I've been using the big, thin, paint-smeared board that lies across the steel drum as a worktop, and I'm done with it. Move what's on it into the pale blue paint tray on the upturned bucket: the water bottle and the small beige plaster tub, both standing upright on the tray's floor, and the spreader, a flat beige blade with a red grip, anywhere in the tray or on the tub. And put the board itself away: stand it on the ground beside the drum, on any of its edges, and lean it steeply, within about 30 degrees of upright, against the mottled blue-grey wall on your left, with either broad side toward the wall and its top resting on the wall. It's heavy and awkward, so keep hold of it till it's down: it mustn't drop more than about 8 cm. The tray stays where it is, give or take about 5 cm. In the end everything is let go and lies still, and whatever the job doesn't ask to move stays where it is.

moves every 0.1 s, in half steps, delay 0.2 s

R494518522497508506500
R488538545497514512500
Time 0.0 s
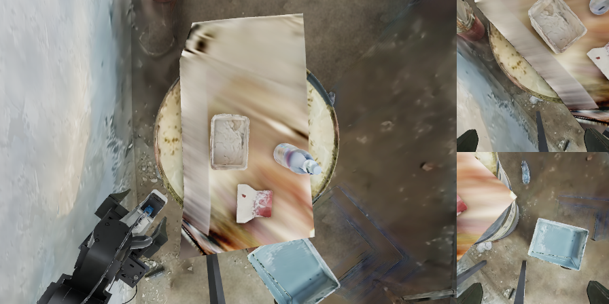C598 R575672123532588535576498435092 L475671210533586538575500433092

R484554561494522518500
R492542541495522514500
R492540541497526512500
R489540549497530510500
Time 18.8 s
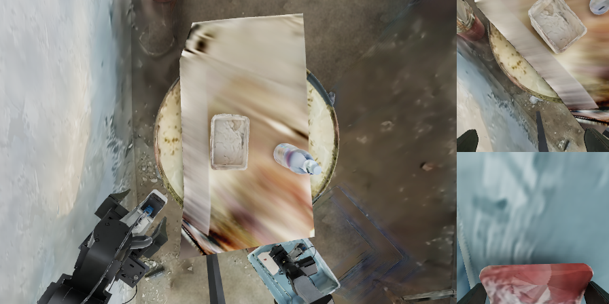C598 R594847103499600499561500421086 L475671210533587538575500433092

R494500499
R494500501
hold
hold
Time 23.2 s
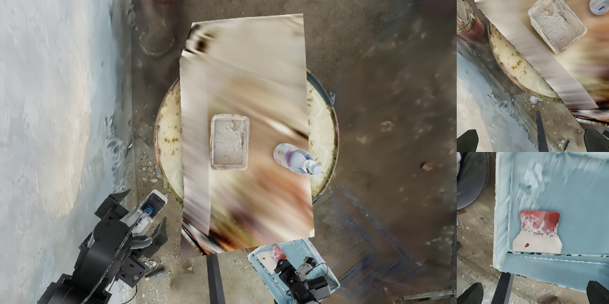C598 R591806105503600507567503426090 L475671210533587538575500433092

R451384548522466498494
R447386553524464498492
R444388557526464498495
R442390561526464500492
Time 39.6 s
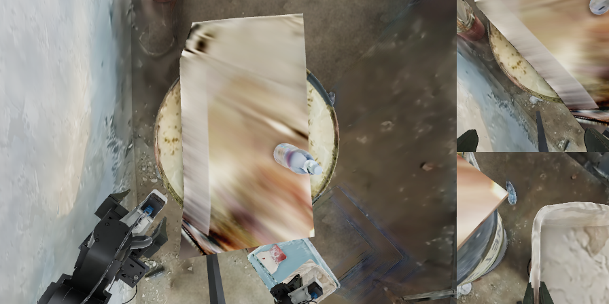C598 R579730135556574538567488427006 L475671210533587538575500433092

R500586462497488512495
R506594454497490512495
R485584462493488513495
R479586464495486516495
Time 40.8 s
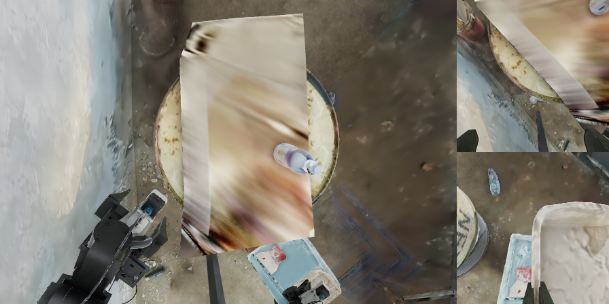C598 R595756117557575534566484426006 L475671210533587538575500433092

R489564485507486509495
R498576478507488509495
R485560487505488513495
R485558491507488511495
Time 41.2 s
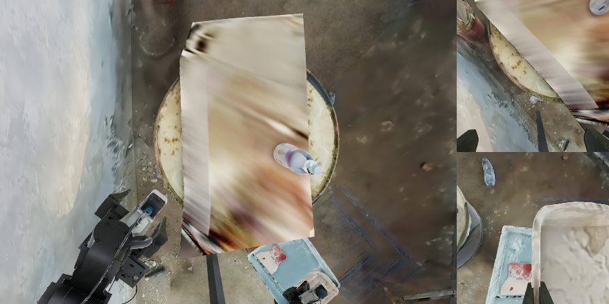C598 R598769109555577532566483427006 L475671210533587538575500433092

R493558491509490507495
R500572484509492507495
R483556490507492511495
R479558492507492511495
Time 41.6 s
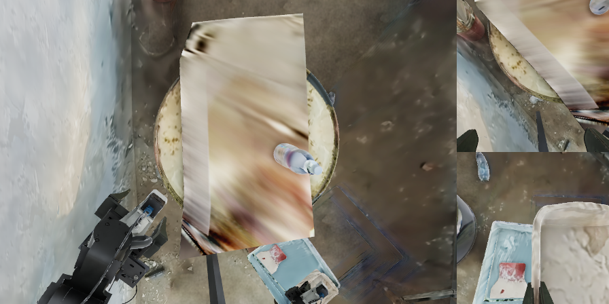C598 R603779103555578530565483426006 L475671210533587538575500433092

R487560493509492509495
R495574485509496507495
R483556492509496509495
R476558496511494509495
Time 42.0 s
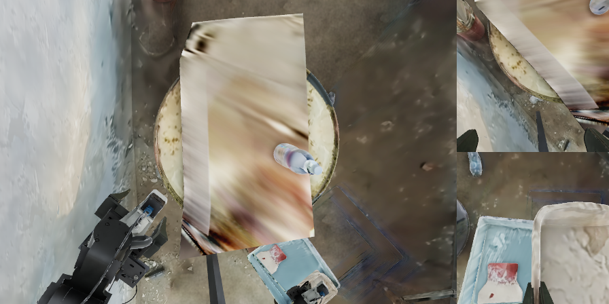C598 R607787099555579529564483425006 L475671210533587538575500433092

R482562496511494509495
R489576489511498509495
R476556498511496509495
R474556502511496509495
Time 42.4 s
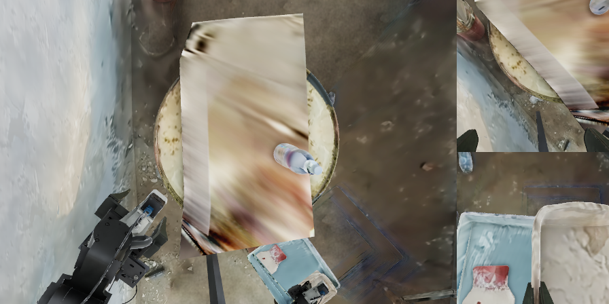C598 R612798093556579526561482423006 L475671210533587538575500433092

R478564504511496507495
R484580498511496507495
R472560503511496509495
R467562507511496509495
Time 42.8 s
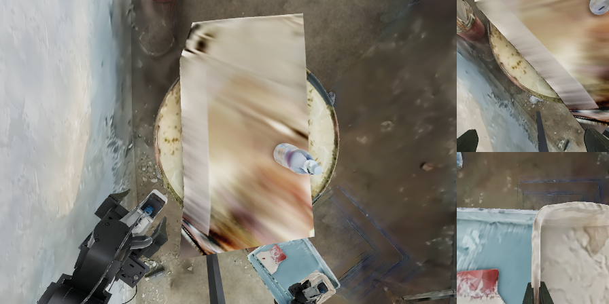C598 R614807090556579524559482421006 L475671210533587538575500433092

R471568511511494509495
R475584508511496507495
R467562509511496509495
R461558512513494509495
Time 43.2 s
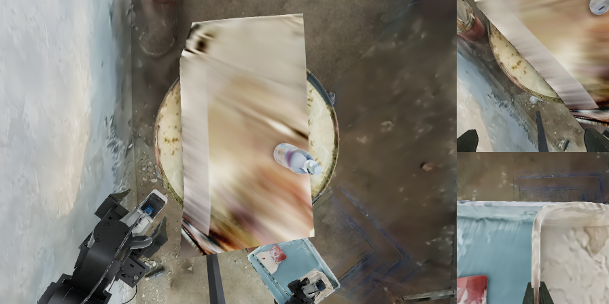C598 R618819086557579522556481419006 L475671210533587538575500433092

R464554517513494509495
R466556517511494507495
R458552520513494509495
R454548522513492511495
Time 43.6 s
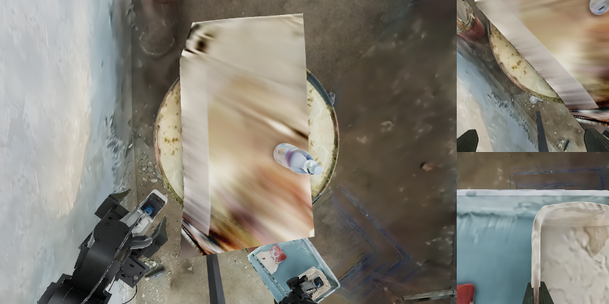C598 R619829084558579521555481418006 L475671210533587538575500433092

R454540520513492511495
R456528522513492509495
R458524524511492509495
R455524526513492509495
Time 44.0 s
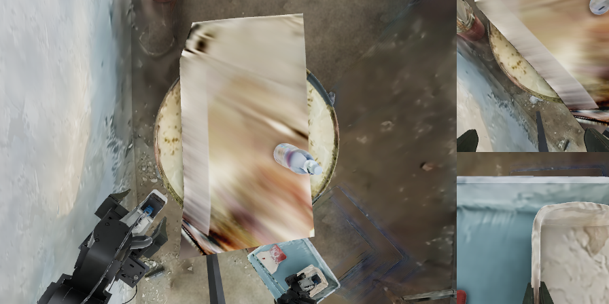C598 R619835084558579520554481418006 L475671210533587538575500433092

R455526526513492509495
R453528526513492511495
R453530526513492511495
R453524526513492511495
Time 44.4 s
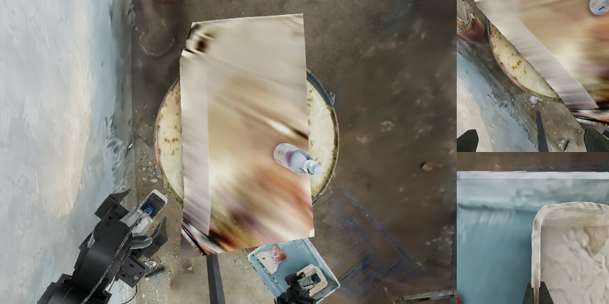C598 R619837084558579520554481418006 L475671210533587538575500433092

R453518526513492511495
R451514526513492511495
R451512526513492511495
R451514526513492511495
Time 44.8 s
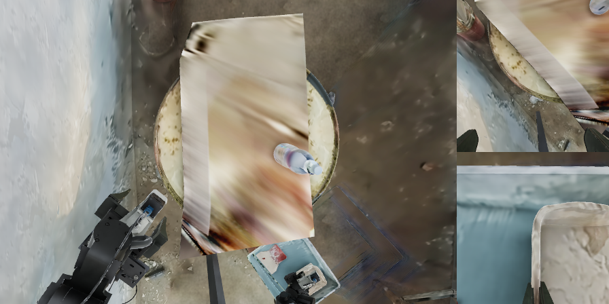C598 R620839084558579520554481418006 L475671210533587538575500433092

R451514526513492511495
R453512526513492511495
R454512524511492511495
R462512520509494509495
R473510511507498507495
R479510506503500506495
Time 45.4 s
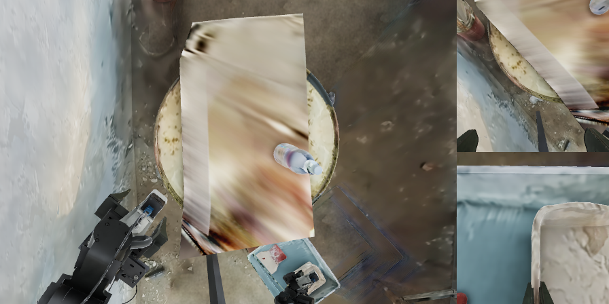C598 R618839085557579524557484419006 L475671210533587538575500433092

R479510506503500506495
R482510504504502504495
R482510502504502504495
R482510502503502506495
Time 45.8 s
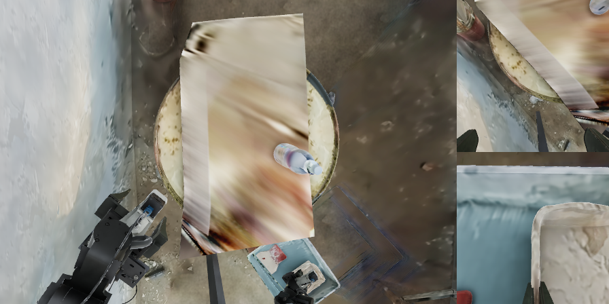C598 R617839086557578525557484420006 L475671210533587538575500433092

R484510502503502506495
R484508502503502506495
R484508502501502506495
R486508503501502506537
R486508503501502506537
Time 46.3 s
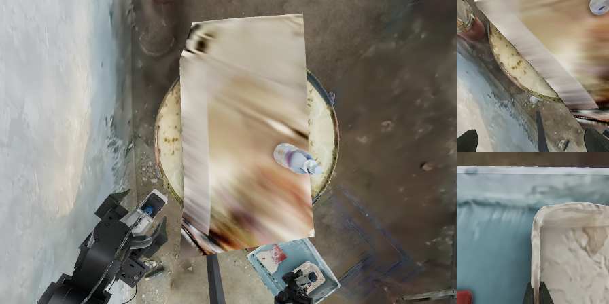C598 R617839086557578526557485420006 L475671210533587538575500433092

R496504500500500502522
R527488493495500491500
R529488493495500491500
R525488494495500493500
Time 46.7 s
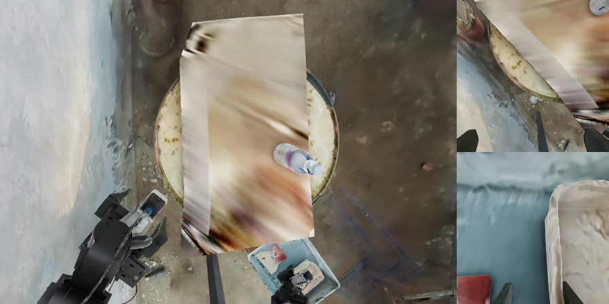C598 R611842087552581528557491419041 L475671210533587538575500433092

R526456498495500493500
R528424503497498492500
R531382513499496490500
R536358526503494486500
R531350537510490483500
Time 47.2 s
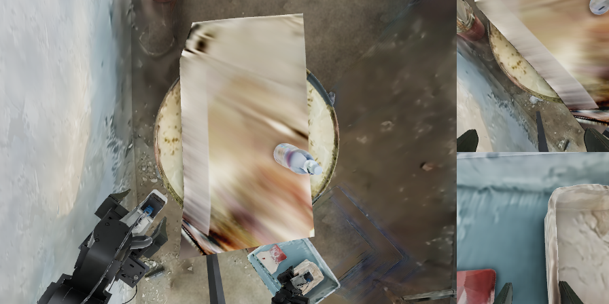C598 R610837087551582528558492419041 L475671210533587538575500433092

R522350546514488483500
R505356555517486486507
R498360562522482484507
R494362568526480484509
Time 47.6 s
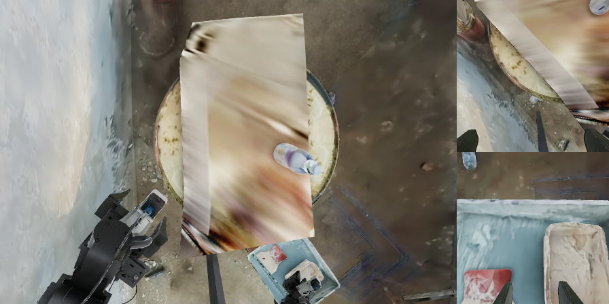C598 R610815093553578533561492421043 L475671210533587538575500433092

R487364571528480485506
R485364577530478485509
R480364579530476485506
R478364578532476483509
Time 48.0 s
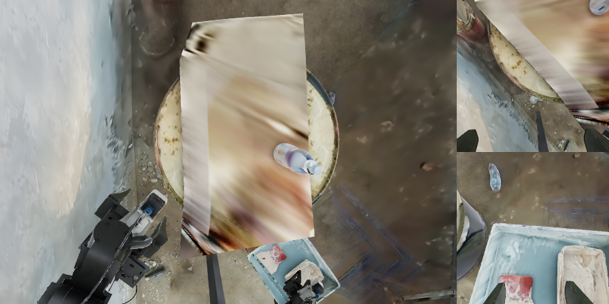C598 R606795102552571547569498427055 L475671210533587538575500433092

R476364578532476483506
R470368580534476485509
R472366580534474485506
R470370582531476487509
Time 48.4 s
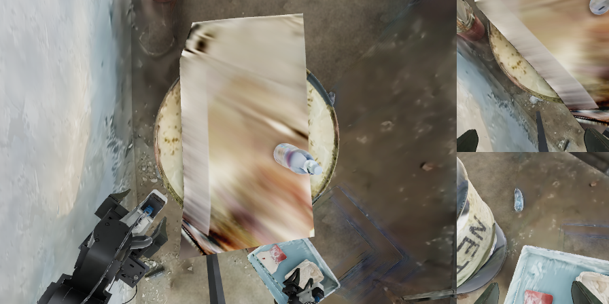C598 R599776114549560563577504437066 L475671210533587538575500433092

R466370581531476489506
R462376585529478493509
R460380583527480495506
R460388585524484496509
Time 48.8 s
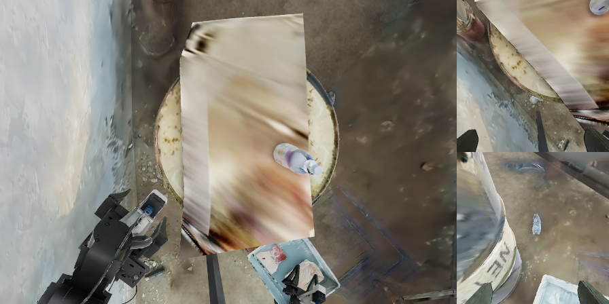C598 R594756127543546578586506449077 L475671210533587538575500433092

R460392585520488496506
R459400589516492498508
R465404589512498497505
R475406592511504495500
